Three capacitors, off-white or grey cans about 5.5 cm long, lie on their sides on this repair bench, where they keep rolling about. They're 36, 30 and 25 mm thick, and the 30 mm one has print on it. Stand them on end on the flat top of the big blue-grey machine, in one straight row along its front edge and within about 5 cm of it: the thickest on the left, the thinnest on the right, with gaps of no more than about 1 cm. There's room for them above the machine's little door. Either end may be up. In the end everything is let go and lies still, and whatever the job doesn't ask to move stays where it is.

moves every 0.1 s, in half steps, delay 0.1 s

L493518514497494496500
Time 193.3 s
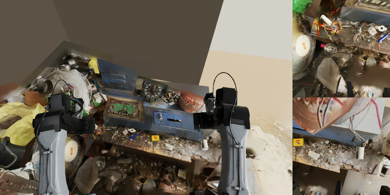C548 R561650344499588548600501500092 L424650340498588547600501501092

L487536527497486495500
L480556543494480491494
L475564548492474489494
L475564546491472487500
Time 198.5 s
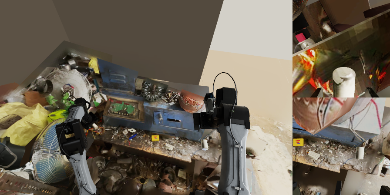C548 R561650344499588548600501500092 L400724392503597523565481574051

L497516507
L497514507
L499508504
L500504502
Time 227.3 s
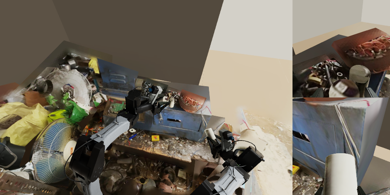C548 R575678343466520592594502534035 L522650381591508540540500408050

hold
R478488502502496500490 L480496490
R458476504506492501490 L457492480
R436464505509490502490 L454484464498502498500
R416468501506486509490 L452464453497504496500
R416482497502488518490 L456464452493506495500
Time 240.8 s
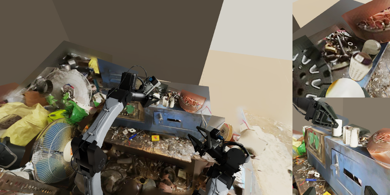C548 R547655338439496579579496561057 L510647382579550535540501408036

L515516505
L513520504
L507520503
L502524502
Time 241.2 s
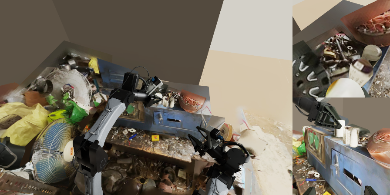C548 R548655338439496579579496561057 L512647383580549535539502408036

L500530502494498499490
L498532500494498499490
L497534496490498502490
L497526495492498502490
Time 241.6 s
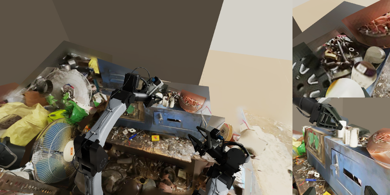C548 R548655338439496579579496561057 L513648384580549536539503408036

L497520495492498502490
L497520495492498502490
L497520495492498502490
L497518495494500501490
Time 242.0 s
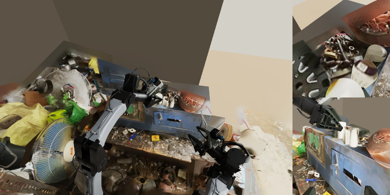C548 R548655338439496579579496561057 L513650383579550535540501408036

L497508495
L499500496
L499498496
L499498496
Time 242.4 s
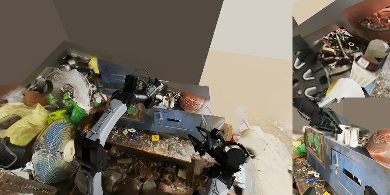C548 R548655338439496579579496561057 L513651383579550535540500408036

L497498496
L497498496
L499498496
L499498496
L499498496
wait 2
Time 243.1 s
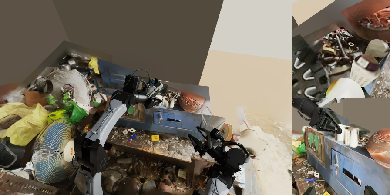C548 R548655338439496579579496561057 L513651383579550535540500408036

L500498498500500500521
L500498498500500500521
L500498498500500500519
L500494500
L500492500
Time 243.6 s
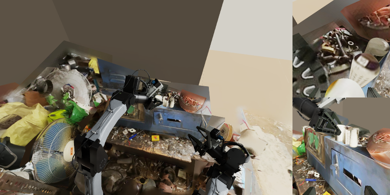C548 R548655338439496579579496561057 L512652383579551534540500408056

L500492500
L485484495
L471474487
L459466480504500497505
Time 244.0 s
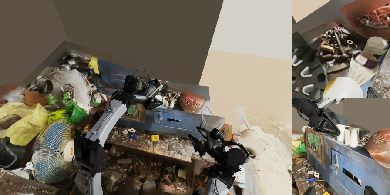C548 R548655338439496579579496561057 L512651381579551533540499408056

L452466483504500497505
L455480491
L464494493502502502515
L468504494500502502515
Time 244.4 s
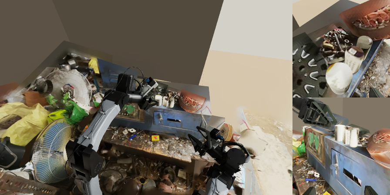C548 R548655338439496579579496561057 L506645378580550535540499408069

L471504496500502502507
L473500497
L475500497
L475500497
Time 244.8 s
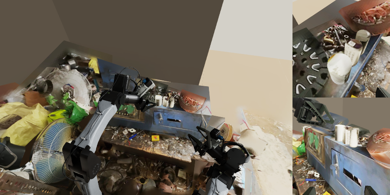C548 R548655338439496579579496561057 L502645376580550534540499408076

L475502499
L477502498
L482504500
L486504503
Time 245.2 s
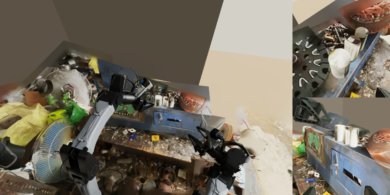C548 R548655338439496579579496561057 L500644375580550534540499408076

L491506504
L491506506
L491506506
L491506506
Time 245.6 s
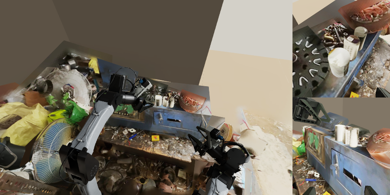C548 R548655338439496579579496561057 L499644375580550534539499408076

L493506506
L496506503
L498506502
L500506502
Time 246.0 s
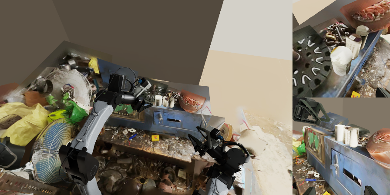C548 R548655338439496579579496561057 L498644376580550534539500408076

L500504502
L500504502
L500504502
L500504502
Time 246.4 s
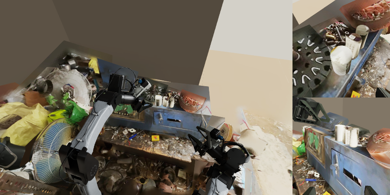C548 R548655338439496579579496561057 L498644376580550534539500408076

hold
hold
hold
hold
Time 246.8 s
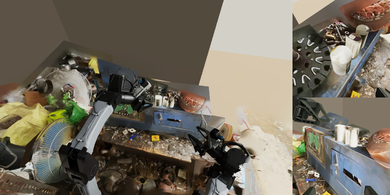C548 R548655338439496579579496561057 L498644376580550534539500408076

hold
hold
hold
hold
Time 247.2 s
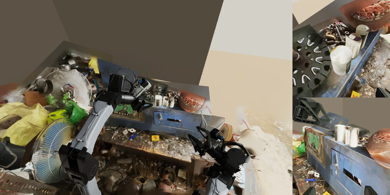C548 R548655338439496579579496561057 L498644376580550534539500408076

done
